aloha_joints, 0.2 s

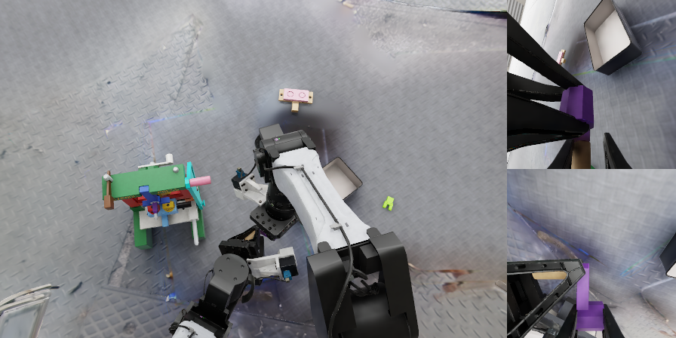R joints -1 111 78 -74 -8 -31, 283 -145 164, -29 15 -95, 44 -85 -27, 22. L joints -44 104 26 47 0 59, 291 -110 134, 62 -59 -51, -67 -7 -74, 28. Camera 165 -64 875, 34 -10 -93, -29 -96 0
[-0.762, 1.807, 0.447, 0.822, 0.000, 1.029, 0.30, -0.019, 1.932, 1.361, -1.296, -0.144, -0.547, 0.24]

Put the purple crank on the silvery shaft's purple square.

[-0.761, 1.808, 0.464, 0.820, 0.003, 1.009, 0.31, -0.019, 1.931, 1.361, -1.296, -0.147, -0.547, 0.00]
